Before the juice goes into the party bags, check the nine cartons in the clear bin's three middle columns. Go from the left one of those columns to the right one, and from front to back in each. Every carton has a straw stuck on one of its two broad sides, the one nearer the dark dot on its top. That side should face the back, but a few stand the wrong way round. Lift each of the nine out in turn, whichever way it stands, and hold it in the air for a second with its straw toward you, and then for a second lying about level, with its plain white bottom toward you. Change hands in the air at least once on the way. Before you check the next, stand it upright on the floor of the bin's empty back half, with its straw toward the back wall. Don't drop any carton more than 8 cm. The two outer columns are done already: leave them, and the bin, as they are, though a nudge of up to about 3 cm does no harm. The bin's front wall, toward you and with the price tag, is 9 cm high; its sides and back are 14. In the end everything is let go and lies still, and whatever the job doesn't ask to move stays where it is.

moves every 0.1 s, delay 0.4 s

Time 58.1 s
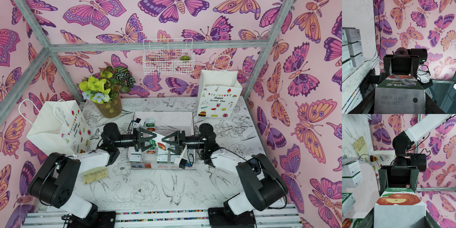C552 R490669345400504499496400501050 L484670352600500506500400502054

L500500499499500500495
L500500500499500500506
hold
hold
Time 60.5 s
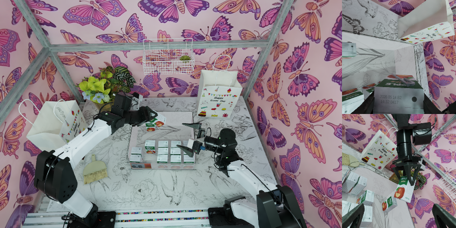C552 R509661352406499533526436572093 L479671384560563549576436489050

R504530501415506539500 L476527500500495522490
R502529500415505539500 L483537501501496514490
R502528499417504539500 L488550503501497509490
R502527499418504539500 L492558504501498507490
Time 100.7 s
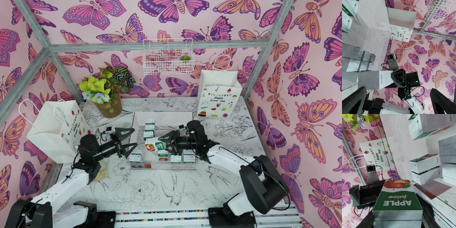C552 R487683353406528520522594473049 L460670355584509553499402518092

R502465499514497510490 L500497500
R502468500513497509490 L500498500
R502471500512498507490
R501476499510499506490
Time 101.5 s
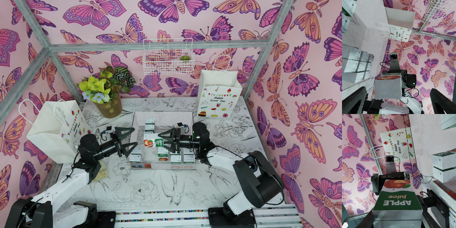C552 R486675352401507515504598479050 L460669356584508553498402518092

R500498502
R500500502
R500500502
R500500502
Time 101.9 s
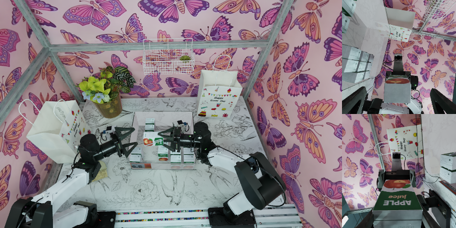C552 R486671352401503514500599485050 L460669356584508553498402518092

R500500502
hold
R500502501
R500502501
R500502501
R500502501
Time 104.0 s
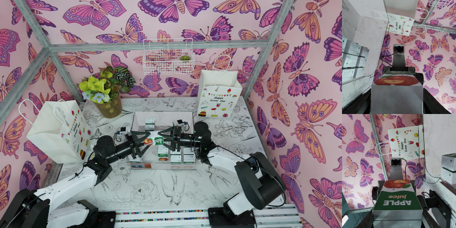C552 R486670352401502515500599485050 L477667352586508551500401517062

L501499501500500499492
L500499501500500499495
L500499501500500500495
L500499501500500500506
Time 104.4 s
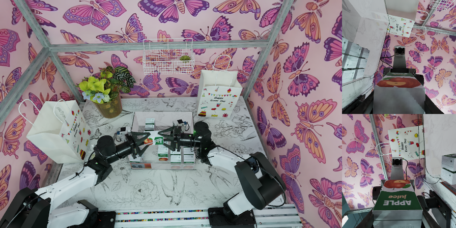C552 R486670352401502515500599485050 L476668353585509552499402518051

hold
R500501500500500500540 L500499500500500500490
R501501500500500500540
R513502500499500500529
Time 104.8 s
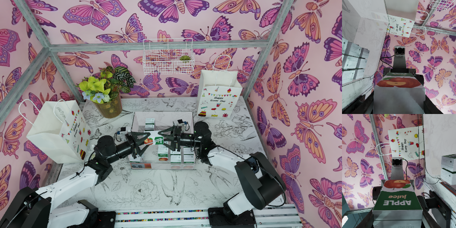C552 R486670353401502515500599486050 L477668353585509552499402517050

R524503500499500499505 L500495499
R534504500 L500495499503500500490
R537506496 L500495499505500501490
R526510494496497498500 L500495500517499508490
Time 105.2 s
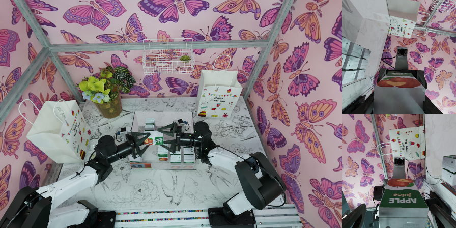C552 R486669353401502515500599487089 L476669353585510553500402519050

R515514494495496498500 L501495501528498516490
R508515497495495498500 L501495504545497528490
R507515502496495498500 L500495507558495538490
R508515508497496498500 L499495510566494547490
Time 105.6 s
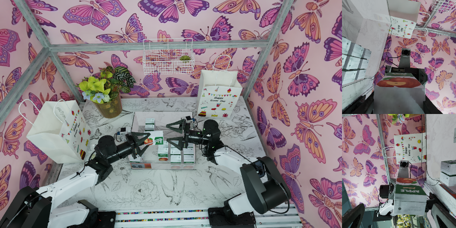C552 R496667356402499519497599490092 L476669354584510553501402518050

R507512511498496498500 L499495513570493552490
R506507511501495499500 L498494515571493556490
R507505511502495499500 L497494517571493559490
R506507510501495499500 L497492518569493561490
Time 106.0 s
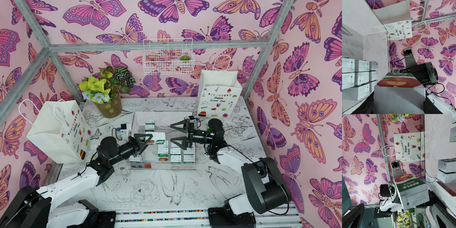C552 R499668356401500516498599489092 L478670354581511557526405482050

R506507508501495499500 L498490517568493563490
R504507505501495499500 L498489516566494565490
R503507502501495499500 L498488516565494567490
R502508500501495499500 L497488514562494569490
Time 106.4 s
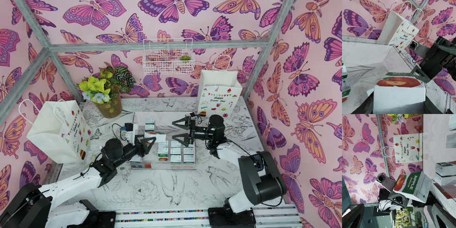C552 R501668361401500513499600492092 L479672356572515568569468434050

R501508500501496500500 L496487512560493570490
R501508500501496500500 L495486508554494566490
R501507500501496500500 L494486507548494562490
R501506500501496500500 L494487507536494546490
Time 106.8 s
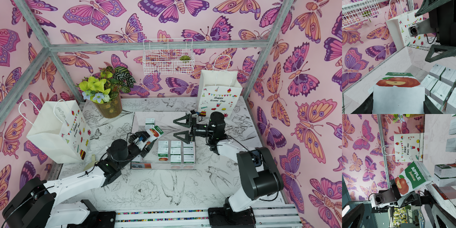C552 R502668363401499510499600495092 L480673359563517576565542437050

R501506500501496500500 L495487506526495531490
R501507500501497499500 L496489505517496517490
R502507501 L498489504511498509490
R502507501 L499489503507499503490
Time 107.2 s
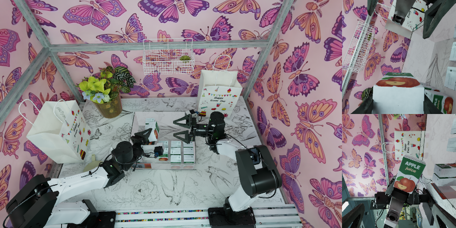C552 R502668362400498507498600498092 L479673360552516584519594471050

R502508501497499499500 L500490502505499501490
R501509501496499499500 L500490502505499499490
R501509501496499499500 L500490502504499499490
R501507501497499499500 L501491501504500498490
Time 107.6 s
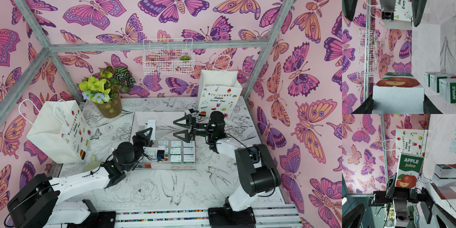C552 R502668362400498504498600503092 L478673362547515587498599484050

R501503500 L501493500
L501496500
hold
hold
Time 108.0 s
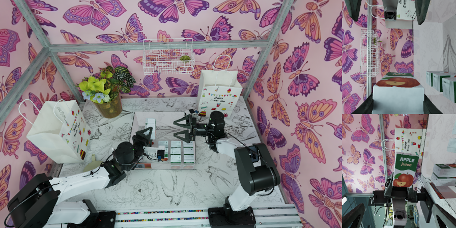C552 R502669362400498504498600501092 L478672362546513588497599487050

L500502499
L500502499
L500502499
L500502499
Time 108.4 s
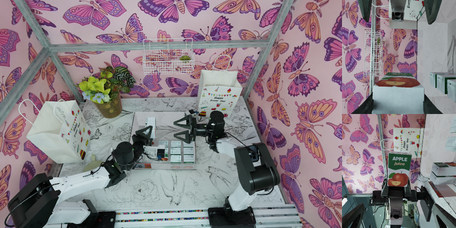C552 R503670362400499503499600500092 L478670362546510588499599490050

L500502499
L501502496499507501490
L502502493500513501490
L505503486500526500490
L506503479501537500490
L510504470502547500490
L516502462503554499490
L520501455504558498490
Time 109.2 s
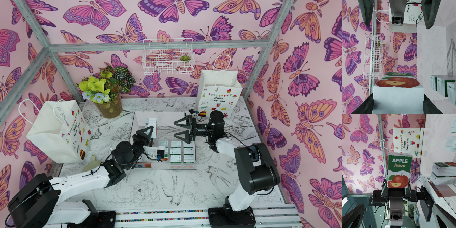C552 R503670362400499503499600500092 L479670362552510585499599490050

L520504452504560498490
L518502456504554498490
L513494460505548496490
L507492467505534497490
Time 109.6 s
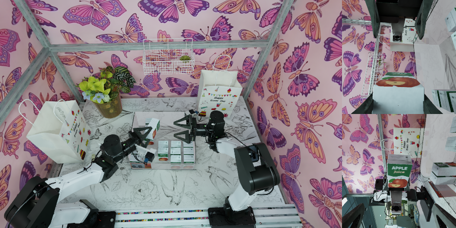C552 R503670362400499503499600500092 L479670359578508562497600491050

L502495475503523498490
L499500484500513500490
L498504492498507501490
L497506497496504502490
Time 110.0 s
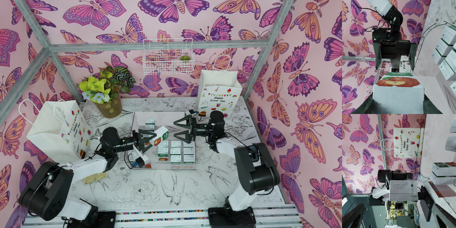C552 R503670362400499503499600500092 L484671350598504520497600495049

L497507499496502502490
L498507500496501502490
L499507501496501502490
L500506501496500502490
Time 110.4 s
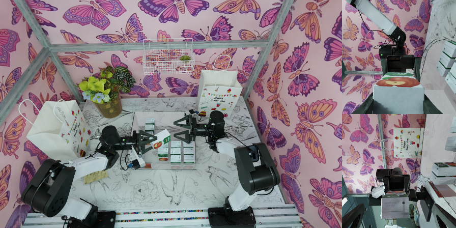C552 R503670362400499503499600500092 L485668345600501506499600501049

L500504501
hold
hold
hold
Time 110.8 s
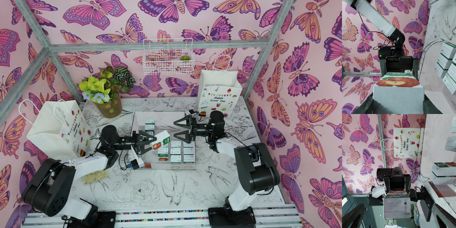C552 R503670362400499503499600500092 L485669345600502504499600499049

hold
hold
hold
hold
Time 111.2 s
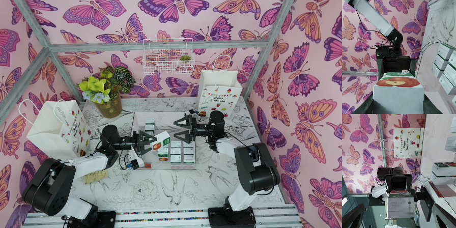C552 R503670362400499503499600500092 L485670345600503504497600496049

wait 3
R497500498500500500495
R494501495500500500495
R482503486500500500492
R472504477499500500492
R466507469499500500492
R467508470498501500492
R479507483498503500492
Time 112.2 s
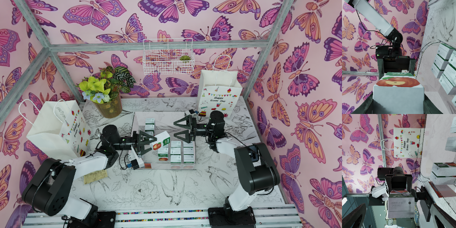C552 R502670362400499503499600500087 L485670345600503504497600496050

R488506492498504500492
R496504498498505500492
R498505498497504499492
R498504497497502499492
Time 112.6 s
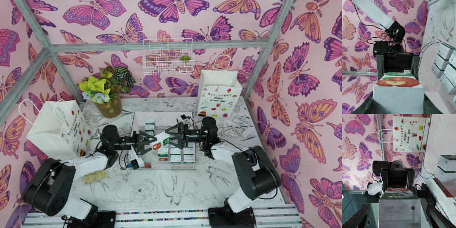C552 R492671353400499499499600502074 L485670345600503504497600496050

R498505496497501499492
R498506496497501499492
R498506496497501499492
R498506496497500499492
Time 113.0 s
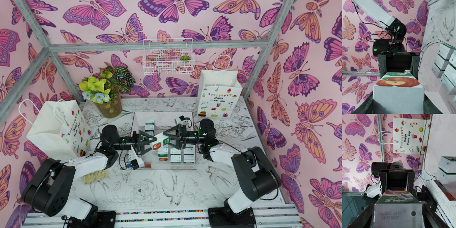C552 R491671353400498502498600502062 L485670345600503504497600496050

R499505497497500499492
R499505497497500499492
R499505497497500499495
R499505498497499499506
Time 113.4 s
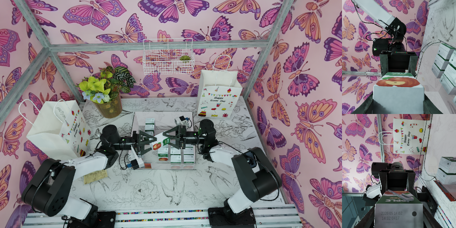C552 R491671353400498503499600502052 L485670345600503504497600496050

R499505499497499499500
R498505499497499499500
R499505499
R499505499
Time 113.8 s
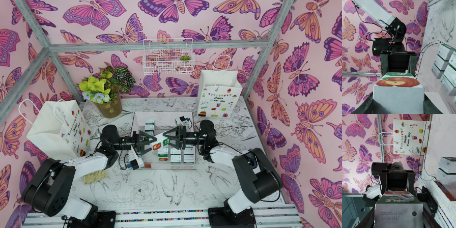C552 R491671352400499504499600502051 L485670345600503503497600496050

R499505499
R499504499
R499504499
R499504500
R499504500
R499504500
R499504500
R499504500
R499503500
R499502500
R499502500
R499502500
hold
L500499502
L500499502
R500501500500500500490 L499499501501500499540
L499498501501500499540
R500498499 L490499495500500500528
R502488498506499503490 L481501488
R502488498507499503490 L470502480
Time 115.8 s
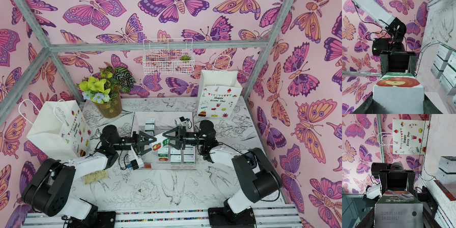C552 R491672352400499504499600500051 L484670345600503503497600496057

R505489501506500503490 L462504476498503501500
R506491510506502500490 L468505479495503501500
R506493519506505498490 L477507483492504501500
R505495535510512487490 L482509494478502500500
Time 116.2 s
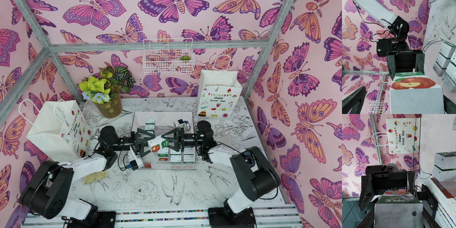C552 R489674351400501503501600495050 L482669344600502507498600499092

R505497549514518478490 L480510503465499499500
R506501561520526465490 L476511510444495496500
R507499563526527455490 L476516514426493492500
R508505562528526447490 L474519516412492487500
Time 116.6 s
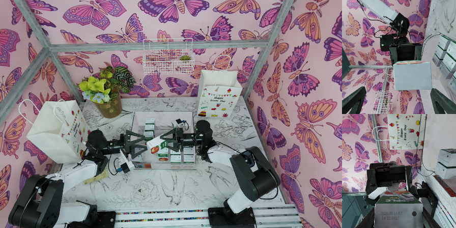C552 R488673350400502499502600497050 L473667343599500514499600501093

R509515560526524441490 L473521518405490482500
R513531561522522437490 L474522516402489477500
R519540563518523434490 L475522514402489473500
R524536564516521434490 L482522507404493470500
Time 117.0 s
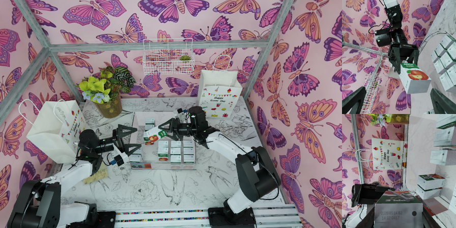C552 R487674367407532521534594507050 L465665349597500526509594467093

R525524564516519436490 L488521502406495468500
R525510557514515446490 L496521496408499466500
R527502549512513455490 L500519493410500465500
R529494533509510469490 L502517492412501464500
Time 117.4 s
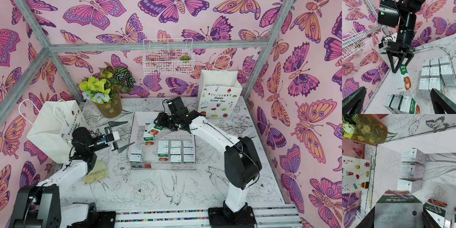C552 R484684382444572541581557512050 L456664357591503541536542417093

R530497522507508477490 L502516491413501464500
R527505512505506485490 L502515491415501464500
R522513510505505489490 L503515491416501465500
R515522512506504493490 L503515491424502469500
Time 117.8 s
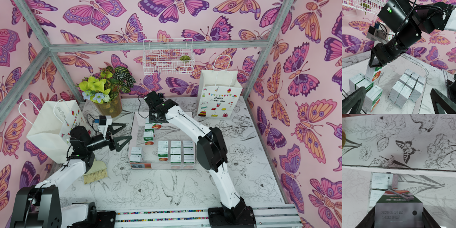C552 R482691397486585551599512508050 L453665359589505544543463417093

R510524516508504497490 L503515491432503472500
R505516522511504500490 L503514490448504479500
R502509528513504502490 L503514490461505486500
R500498533514504503490 L503514490473505491500
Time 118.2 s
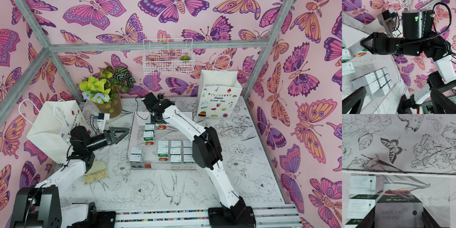C552 R487697397499587549600497506050 L452665360589504545522409464093

R501496535513504502490 L503514490480506495500
R503498531512503501490 L503514491484506496500
R505498528511503500490 L503514490486506497500
R507497525510504500490 L503513490487506498500
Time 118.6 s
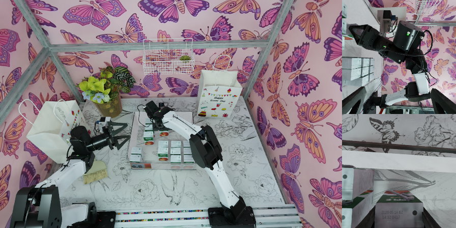C552 R488709395502588547600495506050 L452665360589504545503400502093

R508499522509504499490 L502513491489506498500
R509499521508504499490 L502511492491505499500
R509499520508504499490 L502508494494504499500
R509499519507504498490 L502507496496503500500
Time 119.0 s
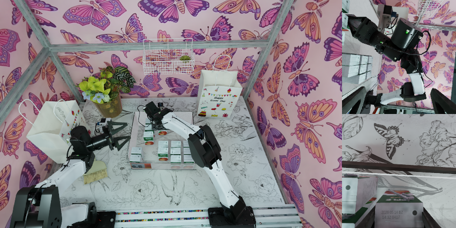C552 R486711398499587550600497507050 L452665360589504545500400509093

R509499518507504498490 L501505498
R510499518506505498490 L501504500
R510499518506505498490 L500502501
R510499516506504498490
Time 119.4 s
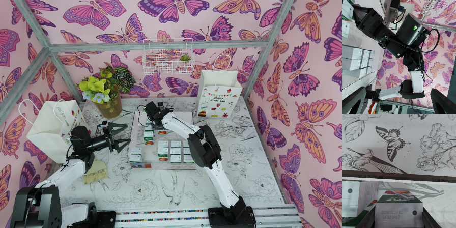C552 R486711399499586551600497507050 L453667358591506541499401516093

R509499514505504499490
R508499509503503499490
R505499503
R501499499
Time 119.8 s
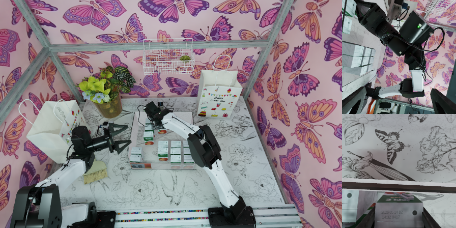C552 R486711401499584554600497506050 L453669358591507540499402519093

R499499497
R499499497
R499499498
R499499498
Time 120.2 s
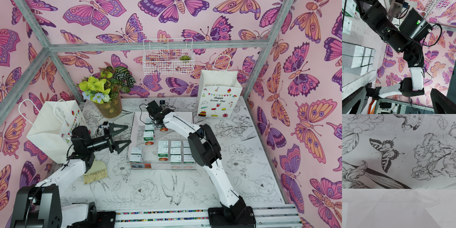C552 R488711404501583556600497502050 L453669358591507540500402518093

R499499497
R499499498
R500499498
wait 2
R500499499499499499515
R500499499499499499515
R500499499499499500511
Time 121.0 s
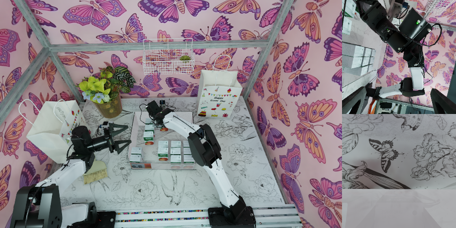C552 R489711404502582557600496502050 L453669358591507540500402517093

R496499500
R495491499
R495483498
R495468497
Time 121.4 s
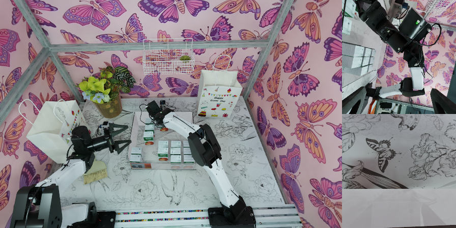C552 R490711404504582557600494502063 L453669358591507540500402517093

R496457495
R497454489498499503500
R499458482497499502500
R500472459491499503500
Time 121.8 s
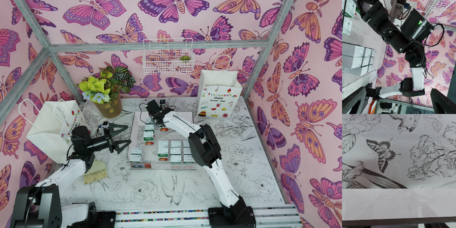C552 R490709404504582557600493502063 L453669358591507540500402517093

R497478439488499506500
R495480417484499509500
R493483404482499512500
R492492402480500513500
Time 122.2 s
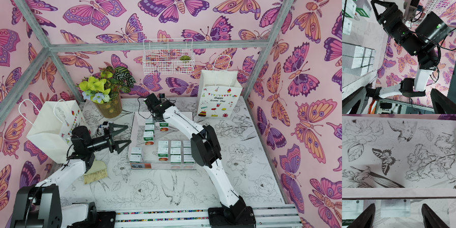C552 R490699403505583556600493502063 L453669358591507540500402517093

R493501404479501512500
R494513425482502511500
R495522442485502509500
R496520466490503508500
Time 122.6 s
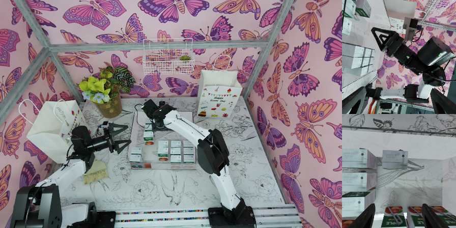C552 R490694381501590544600496505063 L453668358591507540500401517093

R494513482495503508500
R491501491499502508500
R491496494500501508500
R492493494500500507500
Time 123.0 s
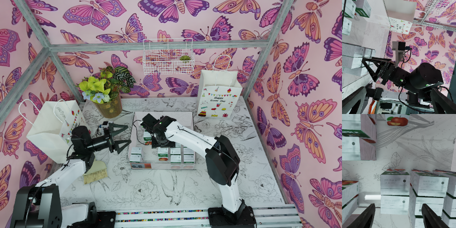C552 R491701358499596527600500504063 L453668358591507540500401517093

R494493493499500506500
R495492492499500505500
R495492492499500505500
R496493493499500505500
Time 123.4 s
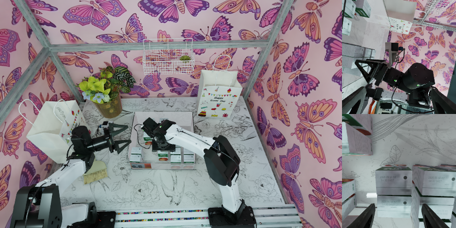C552 R490703357497596527600502503063 L453668358591507540500401517093

R497496495499500503500
R499500497
R499502499
R500502500
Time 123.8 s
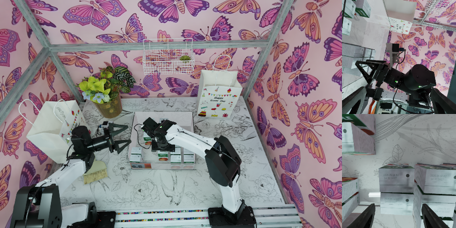C552 R489702356494596526600505502063 L453668358591507540500401517093

hold
hold
hold
hold
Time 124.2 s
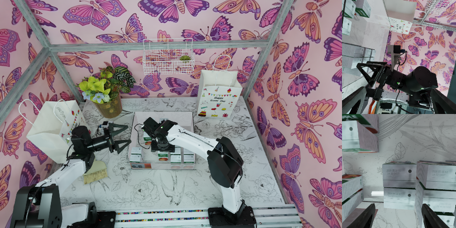C552 R489701355492596526600508502063 L453668358591507540500401517093

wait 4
R501503500
R501505500
R501514500498500497500
R501522499496500495500
R500529500495501493500
R499532502494502493500
R498523503496502495500
R496513505498503497500
R497504505
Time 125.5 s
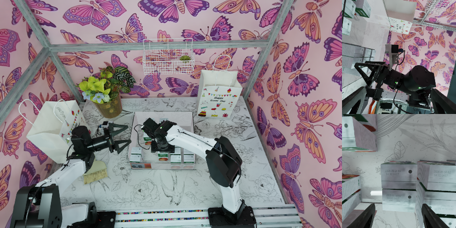C552 R489704355494597524600506502063 L453668358591507540500401517093

R498501504
R501501502
R502502501
R502502501
